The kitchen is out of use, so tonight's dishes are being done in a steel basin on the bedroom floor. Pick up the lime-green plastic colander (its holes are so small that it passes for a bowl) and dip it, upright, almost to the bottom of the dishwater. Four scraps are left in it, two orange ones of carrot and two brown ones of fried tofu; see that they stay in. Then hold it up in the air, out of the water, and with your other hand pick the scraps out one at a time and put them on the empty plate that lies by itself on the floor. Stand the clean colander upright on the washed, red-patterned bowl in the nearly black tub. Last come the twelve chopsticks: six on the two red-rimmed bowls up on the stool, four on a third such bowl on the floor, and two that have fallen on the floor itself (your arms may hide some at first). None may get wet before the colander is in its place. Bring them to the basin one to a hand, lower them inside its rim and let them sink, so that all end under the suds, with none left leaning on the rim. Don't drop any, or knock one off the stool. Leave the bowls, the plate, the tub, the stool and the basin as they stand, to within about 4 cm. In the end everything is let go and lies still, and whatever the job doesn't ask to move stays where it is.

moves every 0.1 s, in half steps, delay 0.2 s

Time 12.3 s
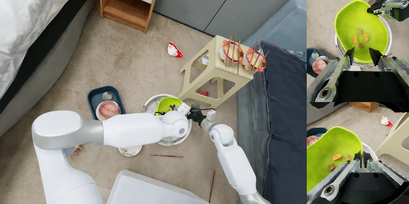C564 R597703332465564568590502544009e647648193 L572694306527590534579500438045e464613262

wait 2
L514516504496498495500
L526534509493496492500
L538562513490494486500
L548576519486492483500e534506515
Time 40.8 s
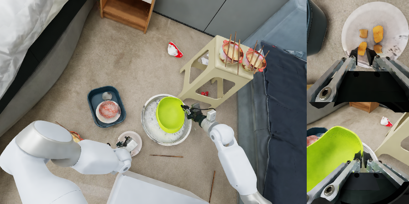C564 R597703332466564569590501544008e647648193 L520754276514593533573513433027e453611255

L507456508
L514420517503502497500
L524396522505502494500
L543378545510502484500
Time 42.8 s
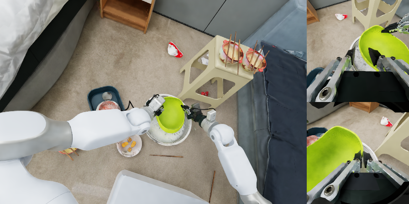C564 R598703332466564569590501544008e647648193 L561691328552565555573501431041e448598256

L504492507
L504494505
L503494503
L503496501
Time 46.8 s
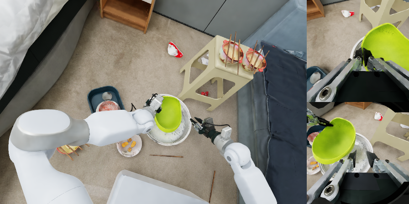C564 R612696307473567569594502534032e662643169 L560702337544564563581501442007e455605259

R554530368490522501500 L375492497497488499494
R554532368489522499500e540434398 L366492500500484500494e431476433
R555532368489522499500e548416410 L369496496500484500494e440478435
R555534368489520499500 L372498498499486498494
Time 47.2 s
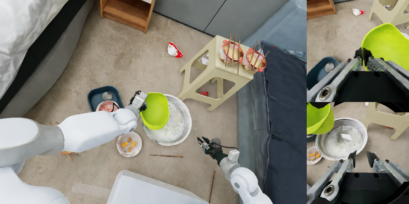C564 R624703280485572567598505518032e667637145 L535700338538564567586501450007e443599250

R553536366489522499500 L367500503499484498494
R557536367489522499500 L365510504498482501494
R555536366488522502500e528404447 L363516503498482501494
R557540367487522500500 L362522501500482500494
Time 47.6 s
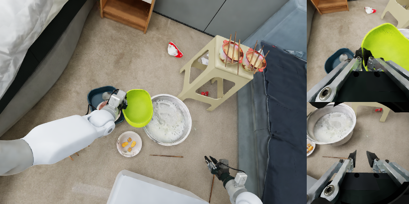C564 R637709254496577564600504501032e674620128 L508700338531564571592500460007e433593238

R556544370487520498500 L360528499501482502494
R556552370487522500500 L380536499499486503494
R559558371487522500500 L401542503498490501494
R557566373487520498493 L432540504e500518494
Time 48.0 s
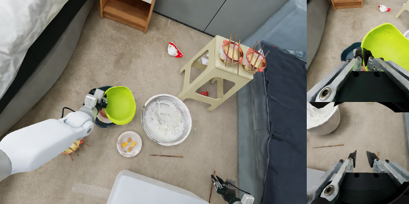C564 R649717228506581558599504484032e678603120 L482704338522564574596500471007e429589232

R557566380489520497493e490482476 L451536503e501520497
R548558399489518499493e486492475 L477520501
R540550414492514500500 L490506503
R528530447496508499500
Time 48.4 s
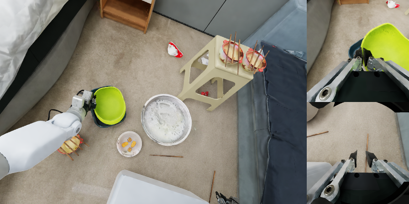C564 R659729204514585550595502469027e679595117 L470711339520564574597500474007e428591232

R520522462496506499500
R508510485
R503504491
hold
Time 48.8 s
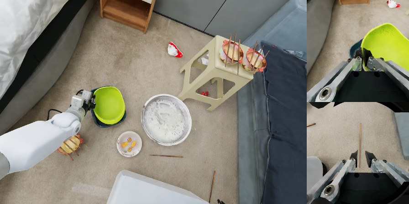C564 R664735195517587547593501464024e677595115 L469711339520564574597500474007e429591232

hold
hold
hold
R503518510 L498518501499500498494
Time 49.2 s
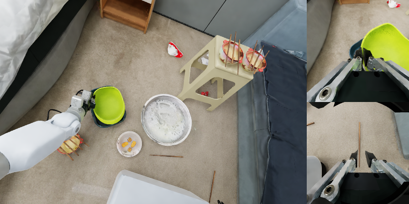C564 R664735194517587547593501464024e677596114 L469711339520564574597500474007e429592232

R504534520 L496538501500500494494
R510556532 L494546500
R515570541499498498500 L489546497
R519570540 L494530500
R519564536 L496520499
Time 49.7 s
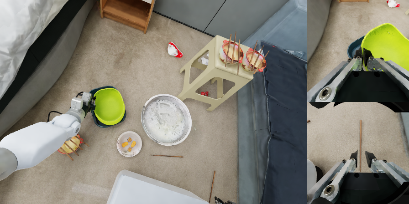C564 R665744199517587546593501464024e672605113 L469718339522563574597497474007e431596234

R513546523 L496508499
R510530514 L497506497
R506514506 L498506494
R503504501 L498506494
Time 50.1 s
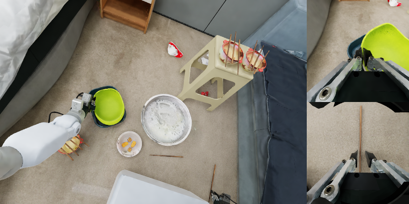C564 R667754205517587546593501464024e667617114 L469721340522563575597497474007e432598235

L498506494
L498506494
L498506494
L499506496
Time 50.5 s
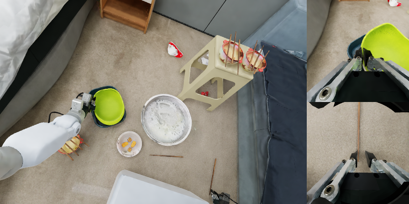C564 R668756205517587546593501464024e666619115 L469721340522563575597497474007e432598235

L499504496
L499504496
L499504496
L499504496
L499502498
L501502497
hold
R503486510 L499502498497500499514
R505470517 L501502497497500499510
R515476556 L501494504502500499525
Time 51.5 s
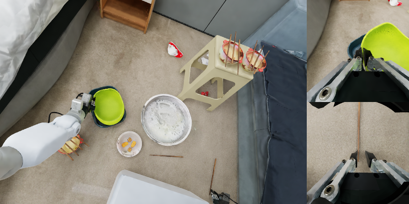C564 R668755205517587546594500465024e667619115 L468722339521564574597497474008e432598235

R522494583 L502488514504500499519
R531500601 L498476494502500499513
R531504595 L493464477
R524510570 L483448446
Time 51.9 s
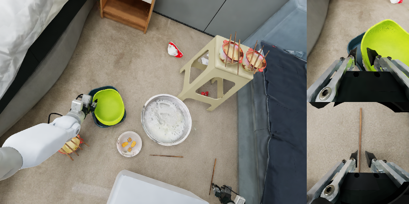C564 R671752217517587546594500465024e668622119 L468722337522565573597497474032e431597234

R517514549 L485438423
R512522526 L477442392
R510524520 L476446375
R507522510 L472476383491478497500
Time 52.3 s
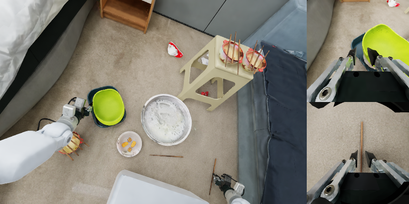C564 R675754231517587546594501465024e666630126 L463711326521564574597498475034e426586227

R506516506 L472496404486456494500
R503508503500500500485 L491512431484450490500
R502504499500500500485 L486522448481446493500
R499502498500500500485 L488522462483444493495
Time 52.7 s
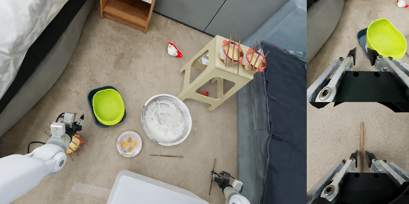C564 R676758233517587546594501465022e665633129 L455707306506568573600495496034e423574219

R500502500500500500493 L490518468485444492495
L486518467484444495494
Re492504494 L486518469484444495500
Re492504494 L485516473486444494500
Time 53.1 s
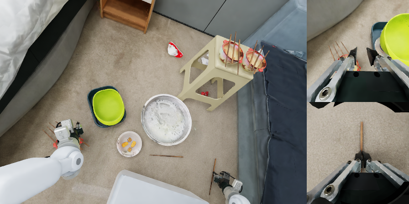C564 R676758233517587546594500465006e665633129 L449712295480578559592494539030e423578221

L482516474486446494500
L481514481489456497500
L483510486493464498500
L489506493495476497500
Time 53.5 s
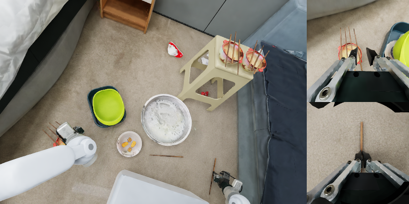C564 R676758234517587547594501465006e664633129 L445717287463585537569498572027e425583225

L489502499497484499500
L494500502500492500500
L497498505e498508494
L499498504
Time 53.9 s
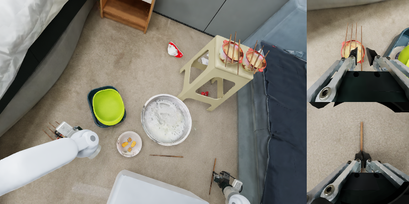C564 R676758234517587547594501465006e664634129 L443718285459587528557500582027e426585227

hold
hold
L499498504
hold
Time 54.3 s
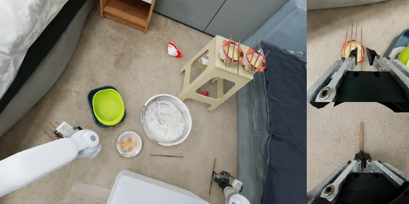C564 R676758234517587547594501465006e664634129 L443718285459587528556500583027e426586226

hold
hold
R499478498 L492516507
R499456498 L485534513
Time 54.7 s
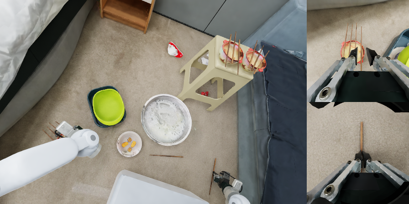C564 R676758234517587547594501465006e664633129 L443718285459587528556500583027e426587227

R493418517 L472556519
R482392531 L463572524
R460376554504496501500 L458568521
R442372570504492501500 L462558518
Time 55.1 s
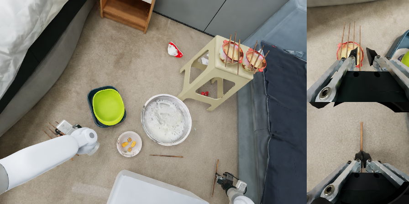C564 R676748232518588545593500464006e667629126 L441726289460587529557499582027e427591229

R425382590507492502500 L467548514
R418392601507492502500 L474542510
R405422613507490502500e499546571 L479526506
R399448621506488500500e494556596 L486516502e502516493
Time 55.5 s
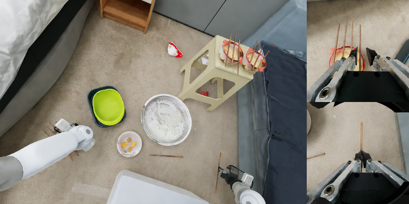C564 R665727244516588545595500467006e669627128 L435738293459587528556500583027e430599231

R397470620504488501500 L494508500498500501483e500512492
R397478620503488501500 L497504499498500501483
R400482617503488501500 L500500500500500500484
R402480618504488501500 L500500500500500500493
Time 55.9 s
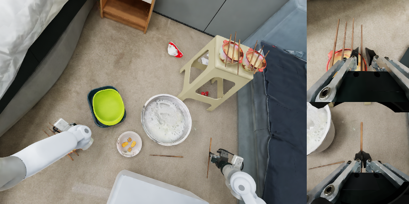C564 R645719266512587547597501475006e665639146 L433741294459587528556501583018e431602231

R406482615502490499500e484512637
R404484616502490499500e476504639
R407482619503490497500
R408484614502490499500
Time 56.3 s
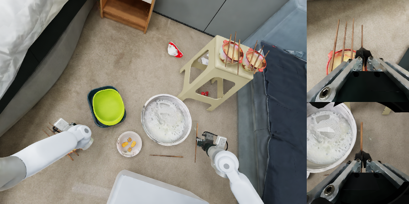C564 R624717288507587548598501483006e659645172 L433741294459587527556501583005e431602231

R407494612500490500500e451484626
R413504611502490499500e447474625
R434540585501492497500
R460576560
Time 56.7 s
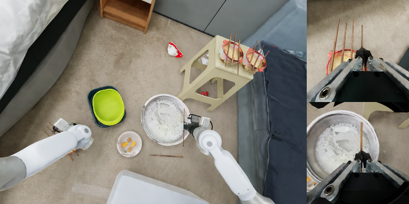C564 R603716311503587549600502491006e649645196 L433741294459587528556501583005e431602231

R488596529
R502596512499500498500e485486532
R509574503e498482528
R512546505
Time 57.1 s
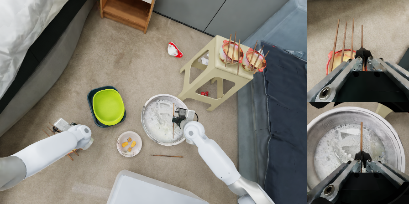C564 R594731321502587549600502494006e639644209 L433741294459587528556501583005e431602231

R504516507502500499520
R502500506502500499520
R500494506503500501515e510486512
R500494506e510486512
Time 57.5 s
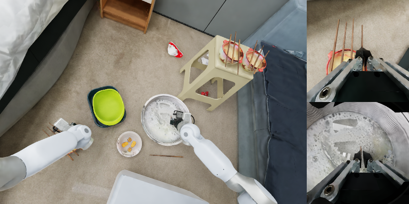C564 R595740321503587549600500494015e638642212 L433741294459587528556501583005e431602231

R505492509
R500492506
R499496503
hold
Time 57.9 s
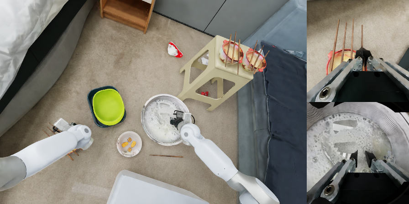C564 R596740321502587550600501494025e639641213 L433741294459587528556501583005e431602231

hold
hold
hold
hold
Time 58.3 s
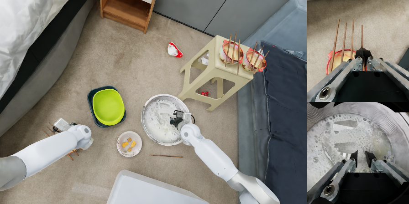C564 R595739321502587550600501494025e639640213 L433741294459587528556501583005e431601231

hold
R500478500 L500478500
R500456500 L502456499
R497418505 L514424506502502499500
R495394506e543466510 L532408509502506499500
R499368511506502500500e550456512 L569400519501512497500
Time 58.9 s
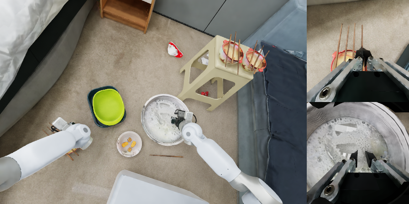C564 R596734321503587549600500494025e642639213 L432735293458587527556501583005e429597230

R504354511508502498500 L599400524501518497500
R503350510510504499500 L627422532501526496500
R509346514515506500500 L638442533501528496500
R512350513516506499500e540450513 L644472533499532498500
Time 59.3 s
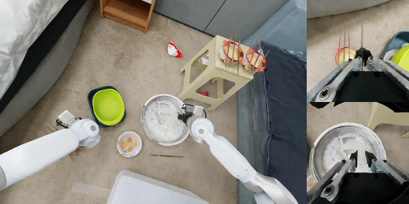C564 R598708322505586551600500491025e651632214 L445715297460586531564501577005e427590228

R512350513516506497500e538440522 L647490536499534498500
R517348514515506495500 L647502534499534498500e537576532
R515350514516508497500 L640502534502534499500e541576531
R517350514516508497500 L639506528499534498500
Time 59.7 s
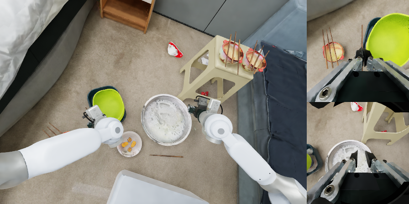C564 R601678324510580559599499485025e658623217 L475710305469587540580501560005e432598235

R514350512516508497500e521430527 L638502533499534498500
R520350517516508497500e522418531 L635500538500532500500
R524350522516508497500 L635504536500532500500
R532362542516508497500 L633504538500532500500
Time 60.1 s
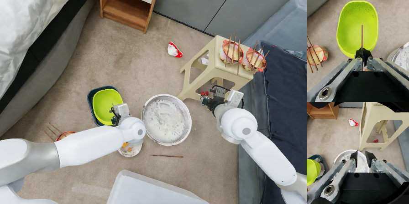C564 R605648326515574566598499478025e661612221 L505710312481587546593500537005e442612243

R538370562516510497500e503420529 L631504537500532500500e574548538
R551402589514510498500e497418530 L633502538500534500500e578546535
R560422611513508496500 L633504538500532500500
R566458620507510496500 L634502540502532499500
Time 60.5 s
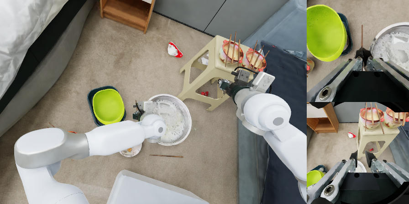C564 R611621336520566573596501473025e662598227 L534710319493587549599500513005e458621252

R564474625506508498500 L633504538500532500500
R557488604504508499500e472446530 L622524536501530502500
R553492584504508499500e476444524 L614538538501528502500
R539490557503506497500 L572574524499518503500e574532502
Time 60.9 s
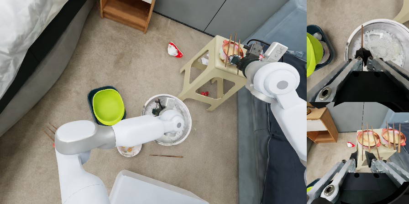C564 R621612360523561576595501470025e657588233 L564711326507587550599499488005e475627259

R527496533 L540594521501510502500e559538488
R511498515 L506612505
R506498505e502472499 L494606500
Re506468498 L486580502
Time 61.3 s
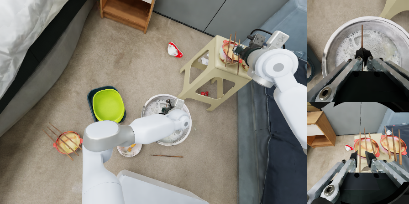C564 R627611370526559576594501467025e653581236 L580725331513586549597499475005e490632261

R507496502 L487558500
L492526502500498500522
L496512499500500500522
Re503480497 L499504498500500500516
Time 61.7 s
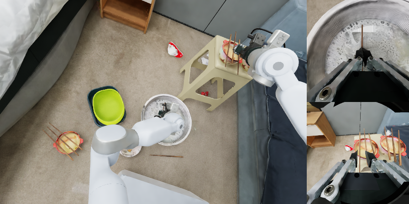C564 R628610371526559576594501467025e653577236 L579738331512587549597500475007e495636259

Re503480497
R504496501
hold
hold
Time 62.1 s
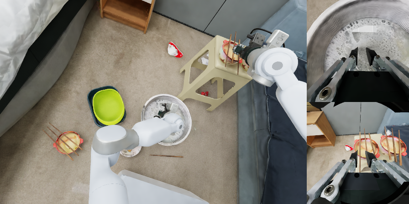C564 R627611371526559576594501467025e653576236 L579739331512586549597500475026e495636258

hold
hold
hold
hold
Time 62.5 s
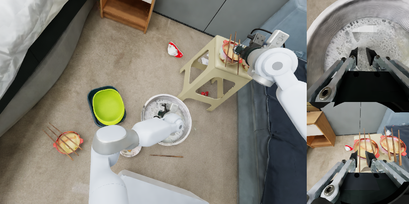C564 R628611371527559576594501467025e653575236 L579739331512587549597500475026e495636258

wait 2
R504510513496500501500 L500480500
R508522527494500502500 L500458500
R516538545490502503500 L504420505
R522548558489502504500 L506394506
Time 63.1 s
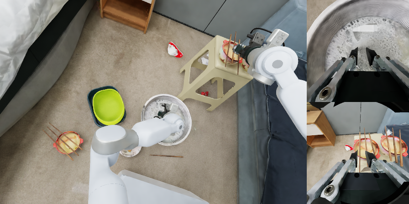C564 R628612373526561575594501467025e651575238 L578738330511587548597501476026e494635259

R527548554490504503500e430488532 L481380493501494497500
R531542545492506502500e435490526 L456378480501488497500
R528530537 L422414463501480497500e418496471
R525528532 L401450451501474497500e413506456
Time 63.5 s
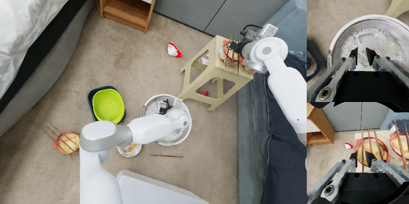C564 R630621383524566571594502467025e640574243 L573719330508587548598501480026e485631260

R518524517 L382484438499472498500
R511516509 L382486444501470497500
R504508505497500499484 L378488445501470497500
R498506501497500499484 L380490445499470498500
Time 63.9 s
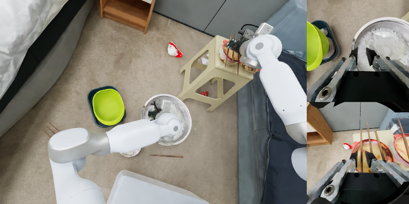C564 R634625389525567570594501466025e631575246 L549710321499587550600501501026e467630252

R496504499498500501485 L377490446500470500500
R496504499498500501493 L379490447502470499500
R496504501 L377492446499470498500
R496504501e498490501 L378490445499470498500
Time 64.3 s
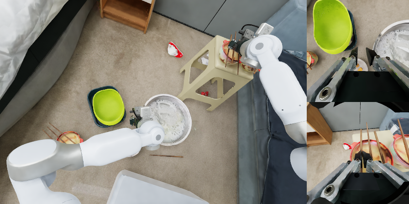C564 R634625389525567570594501466007e631575247 L522709310487587548597501524026e450624242

R496504501e498490501 L378490450502470499500e435444445
R498504501e500490500 L379494447500470500500e440438447
R498504501e500488500 L377506448500470500500
R498504501e500488500 L376512452502470499500
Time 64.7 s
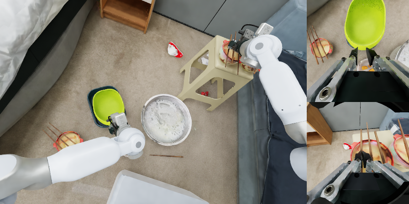C564 R634625389525567570594501466006e631575247 L495708298476587544589501546026e436612232

Re500488500 L378528450500470500500
Re500488500 L378536452500470500500
Re500488500 L381546455501472502500
Re500486500 L385550458501474502500
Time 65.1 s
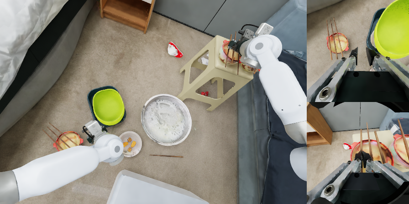C564 R634625389525567570594501466006e630575247 L470713287468587537576500565026e427599225

Re500486500 L405548464499478503500
Re500486500 L418538473499482504500
Re500486500 L449524484501488502500
Re500486500 L465514488500494500500
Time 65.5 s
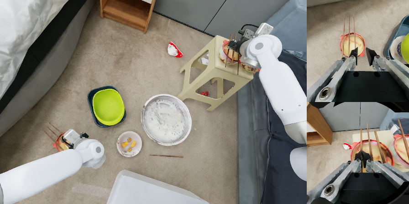C564 R634625389525567570594501466006e630575247 L449723279461587531563500578026e425592222

Re500486500 L485504500
Re500486500 L492500502e497506490
Re500486500 Le500508492
Re500486500
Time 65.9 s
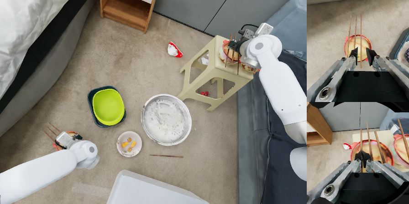C564 R634626389525567570594501466006e630575247 L443725277460587529559500581026e424591221

Re500486500
Re500486500 L501498504
Re500486500
Re500486500
